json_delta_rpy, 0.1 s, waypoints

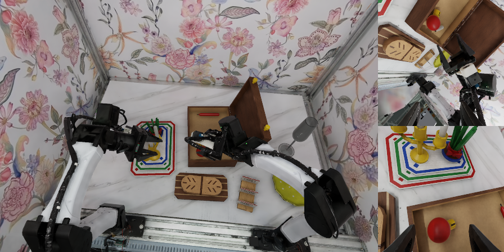R 303 14 142, 29 68 -68, 95 -15 26, 63. L 221 172 255, 23 -79 -57, 68 -29 68, 47. Camera -101 41 899, 54 4 -84, 9 -100 2

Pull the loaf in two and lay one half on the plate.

{"right": {"position": {"x": -17.4, "y": -26.1, "z": 44.5}, "rotation": {"roll": -1.5, "pitch": -4.7, "yaw": 2.6}, "grip": 0.70}, "left": {"position": {"x": 5.2, "y": -18.1, "z": 4.5}, "rotation": {"roll": 4.2, "pitch": -9.7, "yaw": -2.9}, "grip": 0.51}}
